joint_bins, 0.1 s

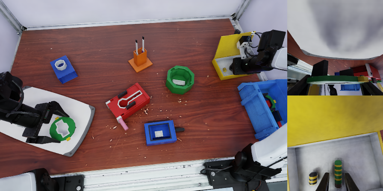R joints -22 105 58 -14 -9 -16, 402 -431 25, 51 -4 -86, -5 -100 1, 24. L joints 14 82 49 -71 28 -60, 182 270 75, -11 -49 -87, 97 -23 0, 82. Camera 10 11 617, 44 -5 -90, -9 -100 0

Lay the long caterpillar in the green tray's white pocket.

128 130 128 128 128 128 62 128 128 128 128 128 128 201
